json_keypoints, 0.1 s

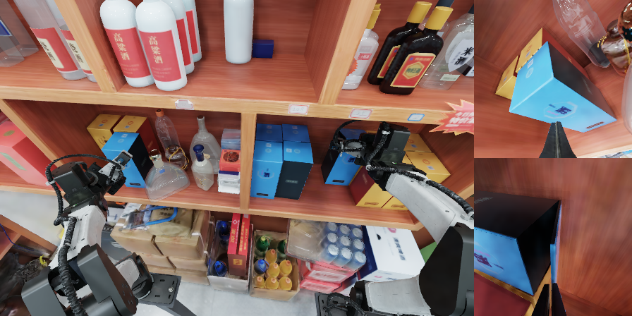R 452 -359 257, 90 -19 -39, 40 0 92, 3. L 299 463 213, 94 15 -31, -12 -70 -70, 0. Camera -107 12 734, 68 7 -73, 11 -99 0
{"right": {"points": [343.6, -336.8, 303.8, 447.4, -359.1, 246.6, 456.4, -359.1, 267.7]}, "left": {"points": [186.3, 444.8, 249.9, 297.9, 456.0, 206.1, 300.2, 470.1, 220.1]}}

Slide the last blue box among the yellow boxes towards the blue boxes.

{"right": {"points": [329.0, -335.7, 321.0, 435.4, -358.0, 267.4, 446.4, -357.9, 300.7]}, "left": {"points": [186.1, 445.0, 250.1, 297.7, 456.2, 206.1, 300.0, 470.3, 220.1]}}
